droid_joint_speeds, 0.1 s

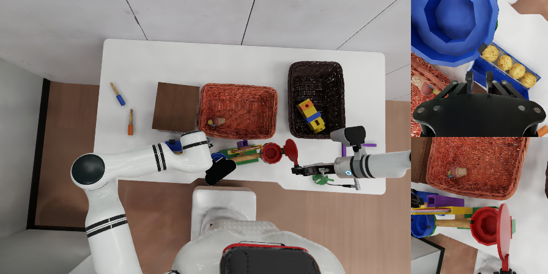R joints 85 43 -26 98 1 41 -35, 243 -179 205, -12 50 -86, 20 -84 -51, 16. L joints -65 -81 -34 -94 -78 75 -113, 291 137 119, 1 -1 -100, -61 79 -2, 18. Camera 275 115 955, 8 1 -100, 5 -100 -1

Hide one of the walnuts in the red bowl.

[0.00, 0.00, 0.00, 0.00, 0.00, 0.00, 0.00, 1.00, 0.14, -0.07, 0.11, -0.07, 0.21, -0.12, -0.16, 0.70]
